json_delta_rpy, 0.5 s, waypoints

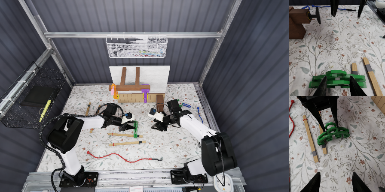R 276 -123 121, 18 68 -71, 94 -33 -8, 49. L 297 9 75, -1 -88 -48, -100 2 -1, 33. Camera -131 -53 891, 64 -2 -77, -2 -100 0

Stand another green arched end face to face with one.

{"right": {"position": {"x": 16.8, "y": 67.6, "z": -24.3}, "rotation": {"roll": 13.1, "pitch": -8.9, "yaw": 16.4}}, "left": {"position": {"x": 14.7, "y": 7.2, "z": 5.1}, "rotation": {"roll": 1.4, "pitch": 0.3, "yaw": 0.2}, "grip": 0.00}}
